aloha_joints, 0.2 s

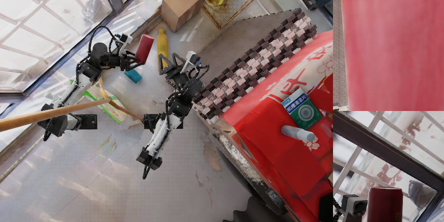R joints -30 53 51 -16 -57 39, 302 -243 -246, 87 46 -17, 15 -58 -80, 94. L joints -33 94 64 10 55 -46, 295 -124 -326, 1 -98 -20, -44 -18 88, 46. Camera 158 -199 852, -7 -3 -100, 0 -100 3
[-0.573, 1.644, 1.111, 0.171, 0.962, -0.808, 0.49, -0.532, 0.932, 0.893, -0.276, -0.992, 0.680, 0.99]

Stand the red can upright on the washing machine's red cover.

[-0.591, 1.673, 1.128, 0.247, 0.997, -0.796, 0.00, -0.518, 0.927, 0.901, -0.294, -1.007, 0.690, 1.00]
